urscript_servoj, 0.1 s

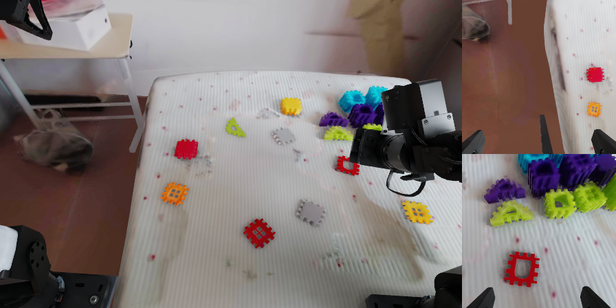R joints 20 66 28 -12 24 21, 298 -274 99, 70 -17 -69, -19 -98 5, 76. L joints 13 77 99 -84 7 12, 276 350 321, 47 -2 -88, -3 -100 1, 95. Camera -99 22 501, 67 1 -75, 5 -100 3
servoj([0.3547, 1.1452, 0.4963, -0.2092, 0.4189, 0.3613]) # right
rq_move(50) # right
servoj([0.2190, 1.3449, 1.7260, -1.4748, 0.1239, 0.2086]) # left
rq_move(0) # left

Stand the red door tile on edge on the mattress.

servoj([0.4170, 1.2769, 0.4333, 0.0803, 0.5491, 0.4548]) # right
